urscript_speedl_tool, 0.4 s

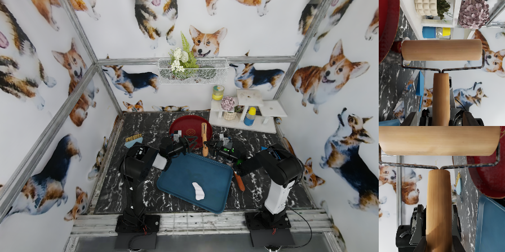R 79 739 485, -85 7 51, 5 100 -6, 23. L 21 739 512, 86 6 50, 4 -100 6, 45. Camera 875, -1 77 64, 100 2 0

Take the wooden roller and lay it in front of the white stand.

speedl(in_tool([0.074, 0.014, -0.079, -0.47, 0.04, -0.24]), a=5) # right
rq_move(255) # right
speedl(in_tool([-0.002, -0.006, 0.026, 0.36, -0.03, 0.38]), a=5) # left
rq_move(127) # left
